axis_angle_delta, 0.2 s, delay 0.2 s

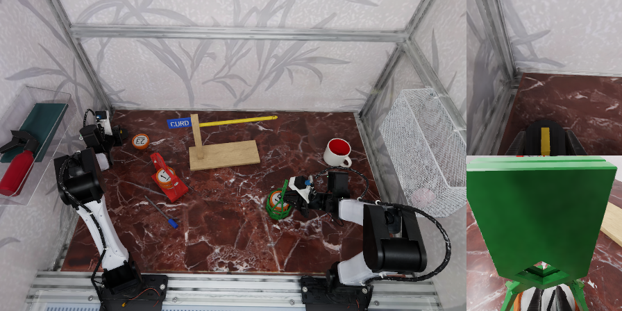R 276 -162 91, 28 89 -35, 95 -30 -1, 14. L 575 495 79, 94 7 -33, 7 -100 0, 35. Camera -146 6 945, 57 0 -82, 2 -100 1

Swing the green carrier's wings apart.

right position: -0.3 0.1 -0.1; rotation: 0.02 -0.87 -0.49 0.6; gripper: 8.7
left position: -0.5 -0.2 0.3; rotation: -0.07 0.75 0.66 0.5; gripper: 3.6
